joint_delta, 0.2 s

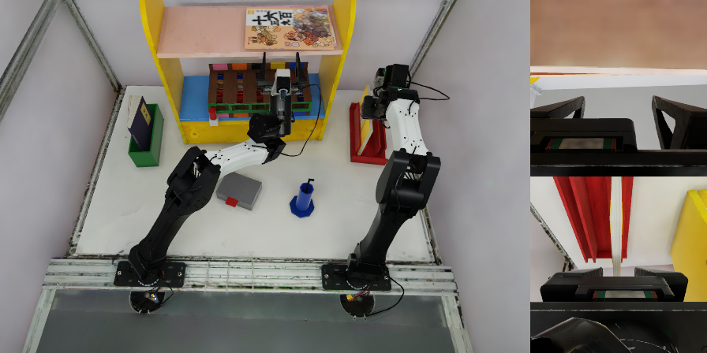R joints -8 110 100 -46 -2 -3, 491 -375 187, 57 -5 -82, 10 100 0, 38. L joints -47 135 108 79 -36 37, 457 -64 421, 76 2 65, -3 100 0, 79. Camera -198 -24 969, 49 -1 -87, 1 -100 1

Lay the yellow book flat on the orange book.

R500500500500500500499 L489406352501451481468
